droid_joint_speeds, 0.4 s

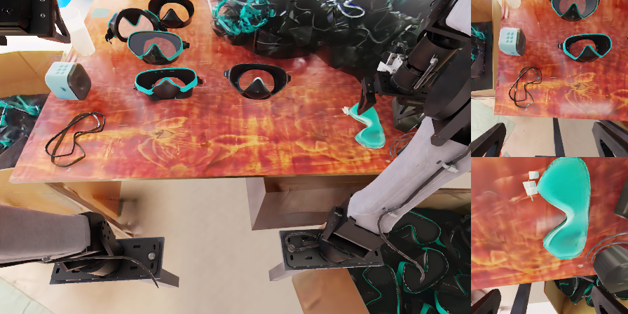R joints -30 101 82 -70 0 -20, 286 -390 118, 2 1 -100, -18 -98 -2, 92. L joints 13 77 100 -83 6 10, 281 282 319, 48 1 -88, 3 -100 0, 92. Camera -85 -3 555, 51 -6 -86, -6 -100 3

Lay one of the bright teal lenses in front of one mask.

[-0.06, 0.09, -0.14, 0.24, 0.01, -0.02, 0.00, 0.00, 0.00, 0.00, 0.00, 0.00, 0.00, 0.00]
